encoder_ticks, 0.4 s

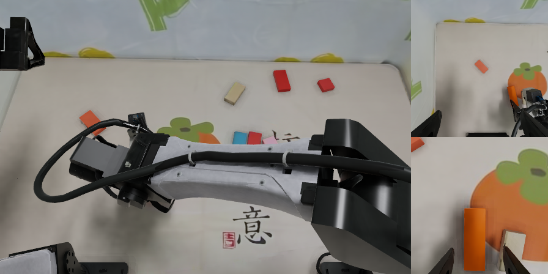R joints 72 125 95 -46 22 57, 203 151 51, 41 11 -91, 22 -97 -2, 55. L joints 12 78 98 -85 8 12, 275 319 310, 43 -3 -90, -2 -100 2, 92. Camera -3 45 619, 45 -1 -89, 0 -100 2
2869,3475,3129,1529,2293,2693,55,2186,2940,3164,1076,2133,2182,92

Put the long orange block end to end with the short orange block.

2870,3535,3139,1565,2295,2694,54,2186,2940,3164,1076,2133,2182,92
